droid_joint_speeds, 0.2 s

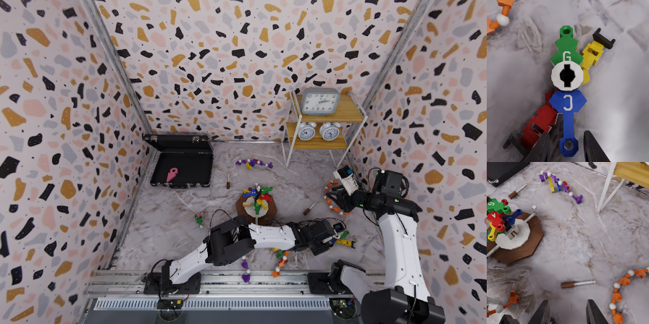R joints -20 59 59 -57 -40 -43, 258 -283 238, 62 45 -64, 59 -81 0, 30. L joints -77 135 99 -9 -3 -1, 149 -287 43, 21 -68 -70, -96 -28 -2, 31. Camera -129 62 879, 64 -2 -77, 0 -100 2

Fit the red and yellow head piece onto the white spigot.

[0.00, 0.00, 0.00, 0.00, 0.00, 0.00, 0.68, 0.00, 0.02, 0.05, -0.07, -0.01, 0.01, 1.00]
